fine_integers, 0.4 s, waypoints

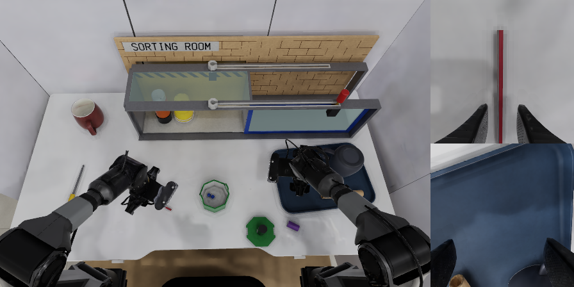R 302 -266 66, 26 -22 -94, 95 -14 29, 75. L 229 196 53, 0 1 -100, -90 44 1, 25. Camera 2 2 868, 45 -1 -89, 0 -100 1
30228,-26571,6596,21427,17992,746,7461,22939,19622,5346,-16555,26697,142,2475

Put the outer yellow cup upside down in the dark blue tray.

38205,-14802,5483,23327,16378,8237,7518,23135,19430,6154,-16506,26715,-21,2630
